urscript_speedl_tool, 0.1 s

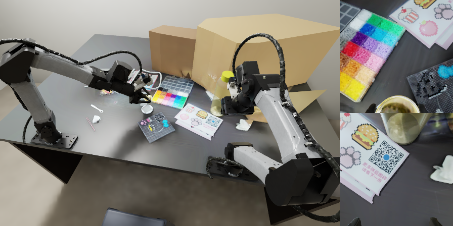R 243 508 457, -2 91 42, 100 0 5, 63. L -107 569 603, 76 63 16, 17 4 -98, 39. Camera 672, 0 75 66, 100 0 0

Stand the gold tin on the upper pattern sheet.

speedl(in_tool([0.000, 0.000, 0.000, 0.00, 0.00, 0.00]), a=5) # right
rq_move(84) # right
speedl(in_tool([0.091, 0.036, 0.100, 0.01, -0.04, -0.04]), a=5) # left
rq_move(159) # left
